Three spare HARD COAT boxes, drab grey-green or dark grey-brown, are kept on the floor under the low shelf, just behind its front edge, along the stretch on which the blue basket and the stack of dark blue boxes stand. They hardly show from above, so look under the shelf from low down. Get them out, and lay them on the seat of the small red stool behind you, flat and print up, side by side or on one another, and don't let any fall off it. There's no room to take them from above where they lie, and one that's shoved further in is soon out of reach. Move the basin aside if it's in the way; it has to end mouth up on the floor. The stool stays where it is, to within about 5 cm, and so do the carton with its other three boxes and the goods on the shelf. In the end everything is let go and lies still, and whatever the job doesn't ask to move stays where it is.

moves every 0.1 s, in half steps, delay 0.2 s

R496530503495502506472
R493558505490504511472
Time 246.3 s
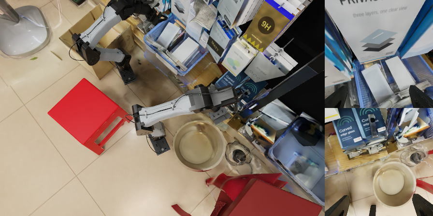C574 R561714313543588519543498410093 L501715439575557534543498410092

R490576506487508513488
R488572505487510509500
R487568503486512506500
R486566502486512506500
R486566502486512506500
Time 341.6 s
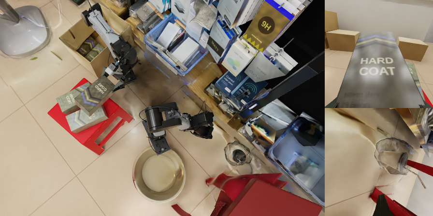C574 R570789290566568468563427473000 L431724339431503427428488568074

L412466510483536485490
L415476509485536486490
L419482509485534486490
L446478509484522487490
L464484509482514487490
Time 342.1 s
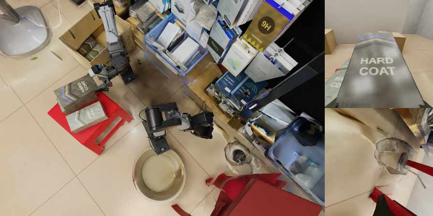C574 R570789290566568468563427473000 L414724341416508447446490584074

L472492506482512487490
L476484508479512489490
L485484508479512489490
L489488508482510491490
L490488511481510493490
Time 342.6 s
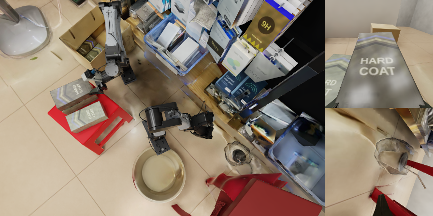C574 R570789290566568468563427473000 L406731341412516456454489588074

L490488511483508494490
L491492509487508496490
L491496509489508495490
L491500509491506496490
L492502507493506496490
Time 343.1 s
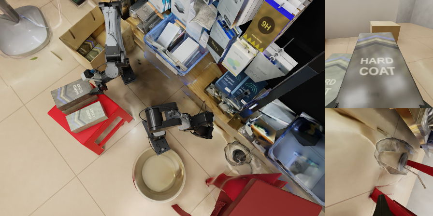C574 R570789290566568468563427473000 L406733341412519457455496589074

L492504507497506496490
L494504508
L493504505
L493504505500504500519
L495504506500504500519
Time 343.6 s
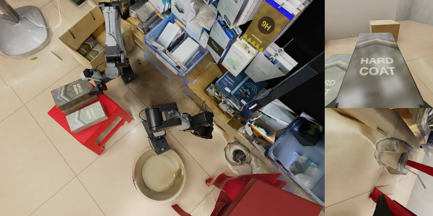C574 R570789290566568468563427473000 L405733342412520457456499590073

L495504506500504500516
L495502506
L495502506
L495500506
L495500506
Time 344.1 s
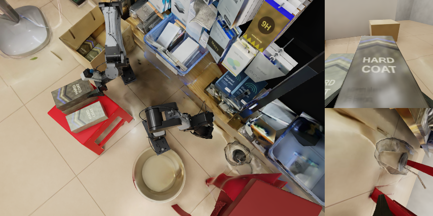C574 R570789290566568468563427473000 L405734342412520458456499590091

L494500508
L494500508
L494500508
L494500508
L494500508
L495500506
L497500505
L498502504
L498500504
L498500504
L498500504
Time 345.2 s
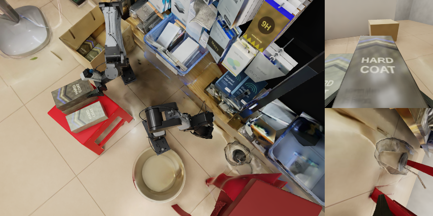C574 R570789290566568468563427473000 L405734342411520458457499590091

L498500504
L498500504
L498500504
L498500504
L498502504
hold
L511486510
L525472517
L534448517493502501500
L535430515482504500500
L529428514474506498500
L526432511471508499500
L525438508471508499500
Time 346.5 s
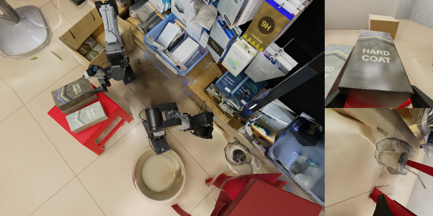C574 R570789290566568468563427473000 L409733346412525459455488589091

L523442503468508497500
L523444498462506496500
L522446496462504496500
L518456491464502495500
L513466487465500494500
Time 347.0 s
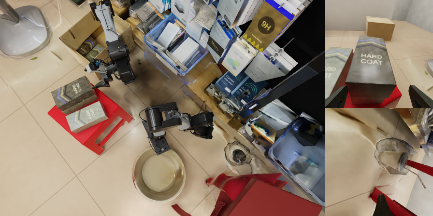C574 R570789290566568468563427473000 L414725351410524462458485590091

L510476489475498496500
L507478490484498501500
L506478492487498503500
L506478492490496502500
L507478490492496503500
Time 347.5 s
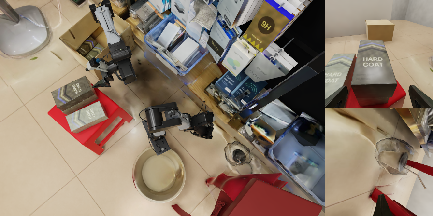C574 R570789290566568468563427473000 L415723350410522462460496592091

L507478490494496504500
L507478490494496504500
L507478490494496504500
L507480490494496504500
L507480490492496503500
L507480490494496504500
L507480490494496504500
L507480490494496504500
L507480490494496504500
L507480490494496504500
L507480490494496504500
L507480490494496504500
L506482492494496504500
L504490496
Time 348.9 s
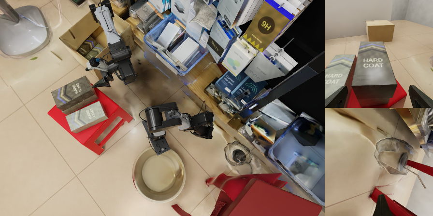C574 R570789290566568468563427473000 L415722350410521461460497592091

L502494496
L501496498
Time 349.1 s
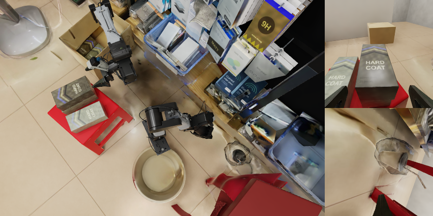C574 R570789290566568468563427473000 L416721349410520460459498591091

done
